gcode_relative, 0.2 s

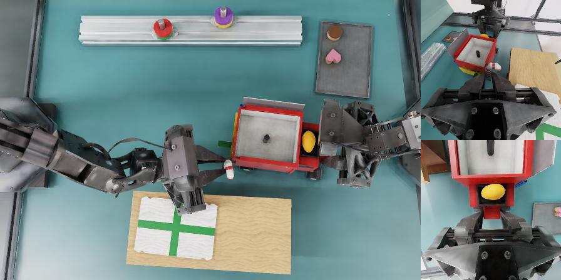R -15 -208 49, 5 40 -91, 99 -13 0, 40. L -55 -5 107, 16 -85 -50, -98 -19 -1, 11. Camera -167 -9 796, 23 4 -97, 1 -100 -4

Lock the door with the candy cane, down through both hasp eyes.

T1 G91 G1 X0.0 Y0.0 Z0.0 A0.0 B0.0 C0.0 S24.1
T2 G91 G1 X-0.1 Y0.1 Z-2.5 A0.0 B0.0 C0.0 S0.0
